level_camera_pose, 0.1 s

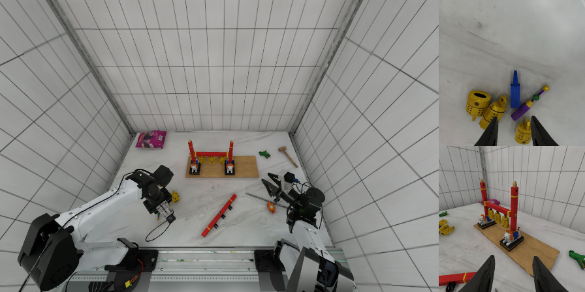R 204 607 323, -67 4 74, 74 0 67, 42. L -262 719 241, -1 100 1, -72 0 -70, 38. Camera 794, -1 77 64, 100 1 0
R551652331433504574574500567042 L434680310499600501428500430038

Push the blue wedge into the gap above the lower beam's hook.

L434685310500600501428501430039
